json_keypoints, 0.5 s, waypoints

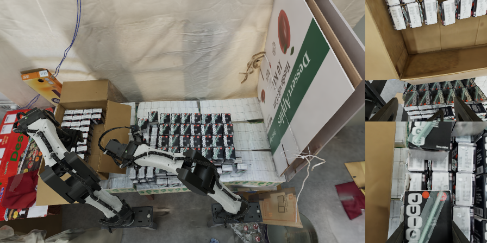R 279 180 87, 56 -1 -83, 3 -100 3, 48. L 252 421 168, 3 -13 -99, 99 -13 5, 68. Camera -81 3 967, 49 -2 -87, -4 -100 0
{"right": {"points": [211.8, 181.5, 186.8, 277.8, 213.9, 86.1, 279.9, 146.2, 88.4]}, "left": {"points": [248.2, 436.7, 287.4, 295.8, 415.8, 170.7, 208.8, 426.9, 166.2]}}

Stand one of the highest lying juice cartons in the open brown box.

{"right": {"points": [211.4, 155.7, 241.9, 270.5, 212.7, 149.3, 290.7, 155.4, 146.8]}, "left": {"points": [248.7, 399.8, 298.6, 313.7, 343.0, 204.4, 237.7, 374.7, 173.8]}}
